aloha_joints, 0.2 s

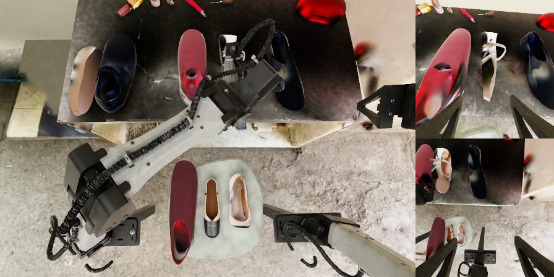R joints -11 78 98 -85 -7 -12, 275 -346 305, 42 4 -91, 4 -100 -2, 93. L joints -52 130 113 -41 -33 -45, 417 -70 138, 71 -2 -71, 3 -100 6, 78. Camera 135 2 638, 23 -1 -97, -2 -100 1
[-0.900, 2.264, 1.974, -0.708, -0.569, -0.783, 0.83, -0.200, 1.370, 1.707, -1.487, -0.117, -0.211, 0.99]

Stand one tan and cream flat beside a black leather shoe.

[-0.869, 2.324, 1.960, -0.528, -0.596, -0.765, 0.82, -0.200, 1.370, 1.707, -1.487, -0.117, -0.211, 0.99]
